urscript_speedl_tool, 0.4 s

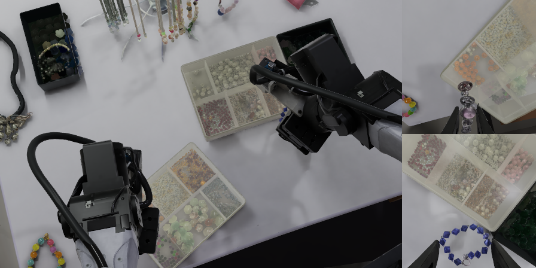R 152 937 260, -24 95 17, 59 1 80, 58. L -112 940 80, 1 100 1, 100 0 -8, 19. Camera 1007, 0 97 24, 100 0 0

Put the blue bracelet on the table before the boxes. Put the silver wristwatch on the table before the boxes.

speedl(in_tool([-0.120, -0.026, -0.005, 0.00, 0.02, 0.00]), a=5) # right
rq_move(105) # right
speedl(in_tool([-0.070, -0.097, 0.032, 0.00, -0.01, 0.00]), a=5) # left
rq_move(212) # left
